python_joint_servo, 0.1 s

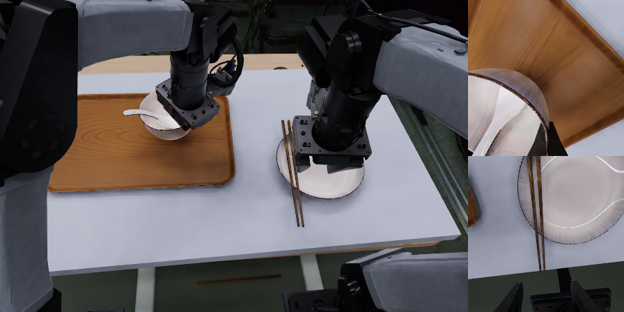R joints 13 71 56 -70 2 19, 202 -189 132, 8 -1 -100, -11 -99 0, 49. L joints -35 117 92 -61 -9 17, 349 20 81, 16 9 -98, -76 -62 -18, 4. Camera -84 -5 564, 59 -10 -80, -10 -99 5
right.servo_j([0.221, 1.242, 0.974, -1.224, 0.031, 0.325])
right.gripper.move(0.049)
left.servo_j([-0.610, 2.039, 1.614, -1.067, -0.160, 0.292])
left.gripper.move(0.004)

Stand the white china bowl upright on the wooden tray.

right.servo_j([0.248, 1.247, 0.914, -1.199, 0.018, 0.350])
right.gripper.move(0.048)
left.servo_j([-0.601, 2.063, 1.600, -1.048, -0.192, 0.277])
left.gripper.move(0.000)
